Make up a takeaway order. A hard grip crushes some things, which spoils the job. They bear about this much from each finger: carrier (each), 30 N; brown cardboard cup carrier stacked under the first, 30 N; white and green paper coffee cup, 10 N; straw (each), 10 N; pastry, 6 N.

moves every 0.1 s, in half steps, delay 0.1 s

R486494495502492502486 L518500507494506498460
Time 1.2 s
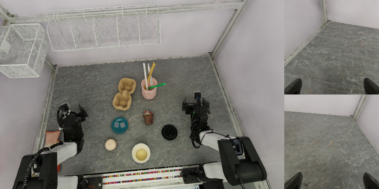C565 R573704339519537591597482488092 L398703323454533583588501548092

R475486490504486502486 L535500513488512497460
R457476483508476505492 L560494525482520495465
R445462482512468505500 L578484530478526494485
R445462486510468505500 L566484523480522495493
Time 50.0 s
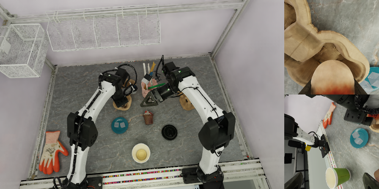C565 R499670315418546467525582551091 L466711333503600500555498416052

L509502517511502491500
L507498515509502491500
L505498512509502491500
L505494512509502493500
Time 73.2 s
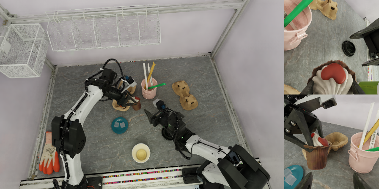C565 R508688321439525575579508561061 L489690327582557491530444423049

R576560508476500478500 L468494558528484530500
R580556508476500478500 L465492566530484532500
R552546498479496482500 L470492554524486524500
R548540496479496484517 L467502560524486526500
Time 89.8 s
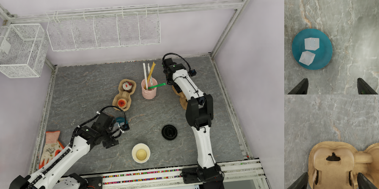C565 R561716366548586519536501407073 L462710286524595519535510407073

R502506500498500498494
R500506500498500500494
R500502500498500500494
R498502500498500500494
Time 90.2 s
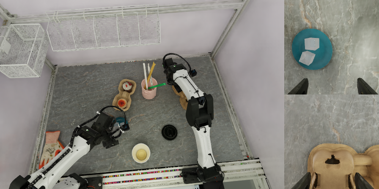C565 R562716367549585519536500407065 L462710286524595519535510407073

R498502500498500500494
R498502502500500500494
R498506500498500500494
R500508498498500500494
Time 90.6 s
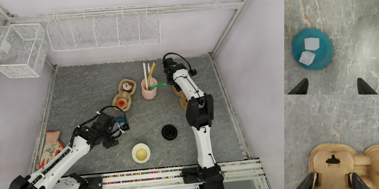C565 R562716367548585519536501407057 L462710286524595519535510407073

R500508500498500500494
R498508498498500500495
R498508498498500500495
R500486498498500500507
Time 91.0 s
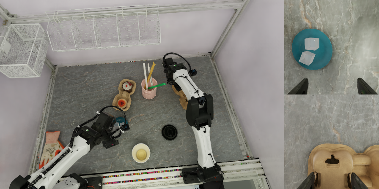C565 R562716367549585519536501407055 L462710286524595519535510407073

R500466498
R498446494496490504500
R499432490492480505500
R499410480489466509500
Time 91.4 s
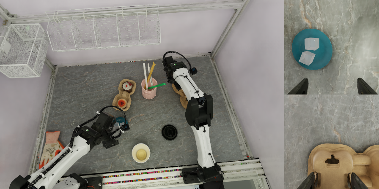C565 R562713367549585518537498407055 L462710286524595519535510407073

R496376478491456513500
R490346471499448516500
R487338463501444514500
R475354454501440510500
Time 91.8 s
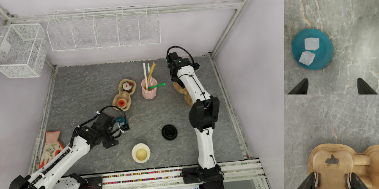C565 R562700364543588522554494416055 L462710286524595519535510407073

R467374453501438508500
R462392451500436506500
R459396453502436506500
R449398454504434506500
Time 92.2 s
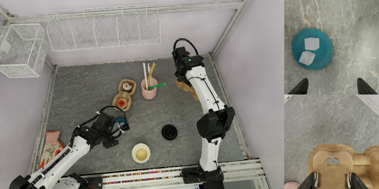C565 R561683358535589531574494433055 L462710286524595519535510407073

R443402452506434506500
R437410451506434506500
R435418451506434506500
R431426455508434505500
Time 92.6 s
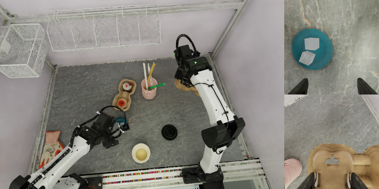C565 R555671352524589539590494457055 L462710286524595519535510407073

R429432455508434505500
R425438456508436507500
R423442458508436507500
R419448460508436507500
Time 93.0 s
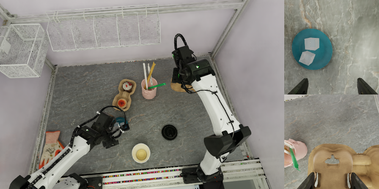C565 R547664347513588545599493485055 L462710286524595519535510407073

R417450460507434509500
R415452460507434509500
R413452459509434511500
R411452459511436511500
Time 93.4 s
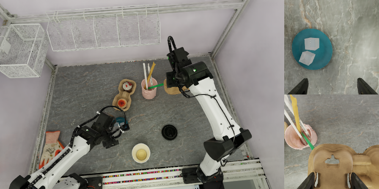C565 R536662343501589545599492513055 L462710286524595519535510407073

R409450459513436513500
R409450461513436515500
R406454463513434515500
R406456465513434517500
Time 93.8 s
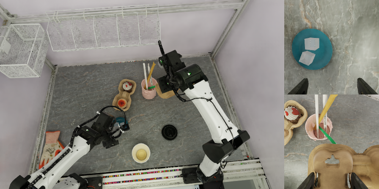C565 R526662338490590542591492540055 L462710286524595519535510407073

R402458467515434517500
R400462470515434519500
R398468472514434521500
R398476474512434521500
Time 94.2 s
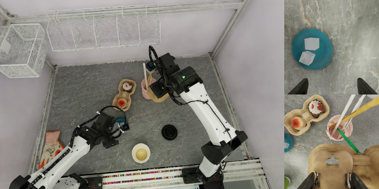C565 R515661333477590537576493564055 L462710286524595519535510407073

R400486474510434521500
R406498475509436519500
R414502474508436521500
R430506475506442521500
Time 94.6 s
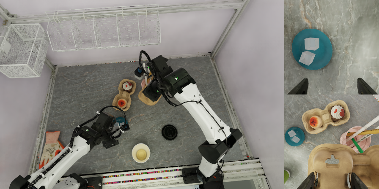C565 R505664330466589530556494583055 L462710286524595519535510407073

R444512474505448518500
R462518477503456516500
R473518482503464516500
R479512486503472518500
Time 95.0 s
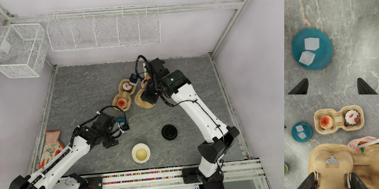C565 R500669327460589521538495592055 L462710286524595519535510407073

R479492490504478520500
R480480497506484521500
R480476497508486521500
R480484495507486519500
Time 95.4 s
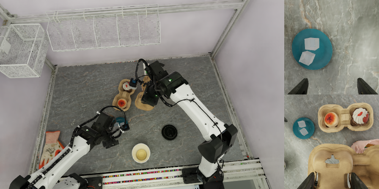C565 R500674326458589517531497595055 L462710286524595519535510407073

R482488493505486518500
R482482495505488518500
R482480495505488518500
R482476493505490518500
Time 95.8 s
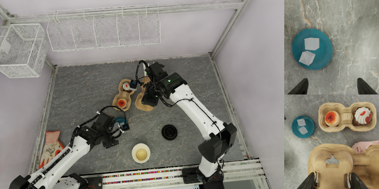C565 R500677326458589515528497596055 L462710286524595519535510407073

R481474493505492518500
R483474491503492518500
R482470493505492518500
R483470491503492518500
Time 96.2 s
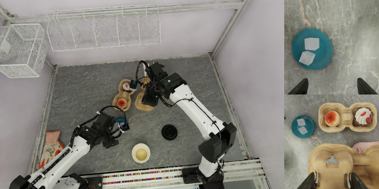C565 R500677327457589515527497596055 L462710286524595519535510407073

R485470491503494516500
R488470493505496512500
R494476494503498508500
R496488498
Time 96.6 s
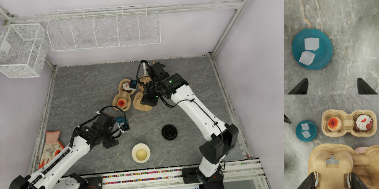C565 R498675326451586515525497597055 L462710286524595519535510407073

hold
R500506500
R500506500
R500506502
R502506502
R500506502
R500506500
R500506500
R502506502
R502506502
R500506500
R500506502
R502506502
R502504502
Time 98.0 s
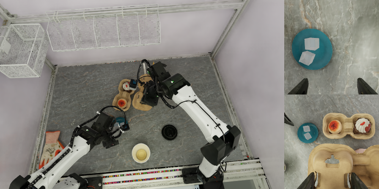C565 R498673325450585515524497597055 L462710286524595519535510407073

hold
hold
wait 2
R487490489
R474482476502500502500
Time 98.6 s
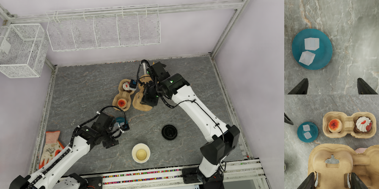C565 R498674325451586515525498597055 L462710286524595519535510407073

R455482479
R439482481504500504500
R425492504504500506500
R422512524
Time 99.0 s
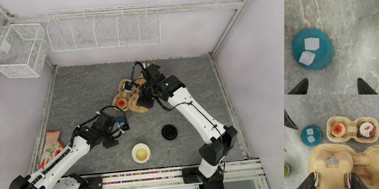C565 R492672322450585515523497597055 L462710286524595519535510407073

R425524537
R425528541
R423522540504502506500
R431512533503502508500
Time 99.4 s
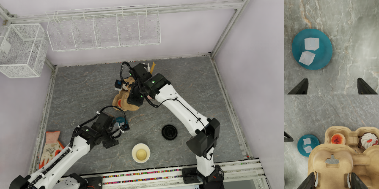C565 R480677328450586514524498597055 L462710286524595519535510407073

R438512529501502508500
R440512530501500508500
R446518530499500508500
R454528523497500508500
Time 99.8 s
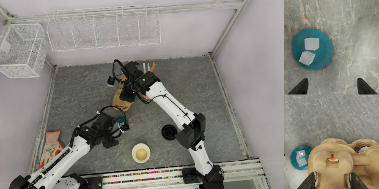C565 R471681335448584516524497597055 L462710286524595519535510407073

R471534506494500506500
R480532499495500508500
R480524497497500510500
R484524495499498510500
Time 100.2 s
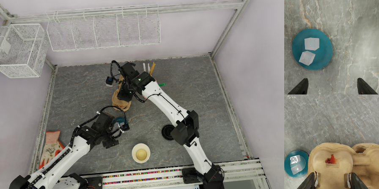C565 R468688337449585514525499597055 L462710286524595519535510407073

R482502497503498512500
R482492499505498514500
R484484499505498514500
R484484497505498514500
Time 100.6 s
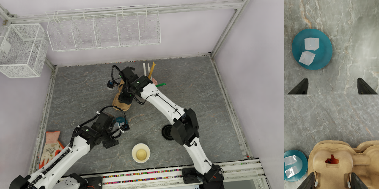C565 R468697337450586513526501597055 L462710286524595519535510407073

R486482495505498512500
R486482495505498512500
R488472497507498513500
R488472495505498512500
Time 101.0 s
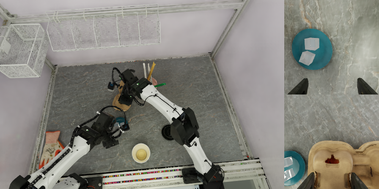C565 R467701337449585513526501597055 L462710286524595519535510407073

R490476493505498512500
R491480491503498510500
R490486493503498510500
R490492493501498510500
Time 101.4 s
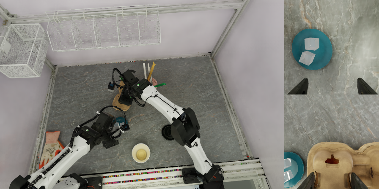C565 R467701337448584514526500597055 L462710286524595519535510407073

R490496493501498508500
R492494493501498508500
R492494493502498506500
R495494492502498506500
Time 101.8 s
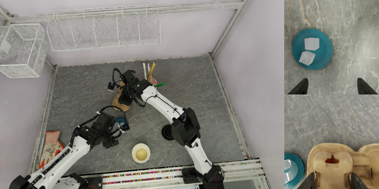C565 R466701338447583515526499597055 L462710286524595519535510407073

R495494492
R495494492
R494496494
R496496494
